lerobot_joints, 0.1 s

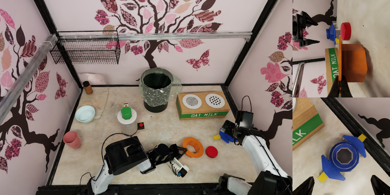R joints -17 65 40 -31 13 17, 268 -425 129, 47 -37 -80, -62 -79 1, 91. L joints -65 121 41 66 6 90, 194 -147 68, 33 -91 -24, -8 23 -97, 4. Camera -132 62 905, 65 0 -76, -2 -100 -1
{"right_j1.pos": -17.1, "right_j2.pos": 65.0, "right_j3.pos": 40.3, "right_j4.pos": -31.1, "right_j5.pos": 13.2, "right_j6.pos": 16.8, "right_grip.pos": 99, "left_j1.pos": -65.3, "left_j2.pos": 120.8, "left_j3.pos": 41.0, "left_j4.pos": 66.3, "left_j5.pos": 5.5, "left_j6.pos": 89.9, "left_grip.pos": 4}

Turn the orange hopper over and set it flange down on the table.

{"right_j1.pos": -17.1, "right_j2.pos": 65.0, "right_j3.pos": 40.3, "right_j4.pos": -31.1, "right_j5.pos": 13.2, "right_j6.pos": 16.8, "right_grip.pos": 100, "left_j1.pos": -65.3, "left_j2.pos": 118.7, "left_j3.pos": 42.0, "left_j4.pos": 59.5, "left_j5.pos": 5.6, "left_j6.pos": 90.1, "left_grip.pos": 0}
